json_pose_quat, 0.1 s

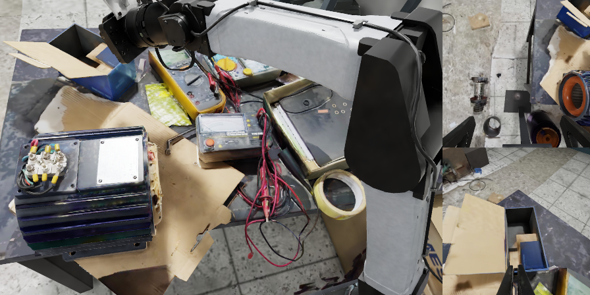R 508 32 172, 61 55 -58, 67 -74 0, 7. L 278 342 303, 47 -1 -89, -1 -100 0, 95. Camera 37 7 555, 47 -24 -85, -26 -96 13
{"right": {"position": [0.508, 0.032, 0.172], "rotation": [0.165, -0.828, -0.320, -0.429], "gripper": 0.007}, "left": {"position": [0.278, 0.342, 0.303], "rotation": [0.002, 0.971, -0.004, 0.240], "gripper": 0.095}}

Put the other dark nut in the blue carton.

{"right": {"position": [0.555, 0.061, 0.147], "rotation": [0.167, -0.831, -0.345, -0.403], "gripper": 0.003}, "left": {"position": [0.278, 0.342, 0.304], "rotation": [0.003, 0.971, -0.004, 0.240]}}
